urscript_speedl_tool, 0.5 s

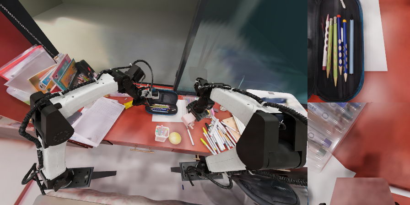R 259 553 271, 0 100 -2, 49 -1 -87, 58. L -17 498 321, 56 83 -2, -10 5 -99, 16. Camera 637, 3 83 55, 100 -4 0

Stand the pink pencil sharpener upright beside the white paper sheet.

speedl(in_tool([0.084, 0.038, 0.001, 0.00, -0.01, 0.67]), a=5) # right
rq_move(143) # right
speedl(in_tool([0.000, 0.000, 0.000, 0.00, 0.00, 0.00]), a=5) # left
rq_move(212) # left
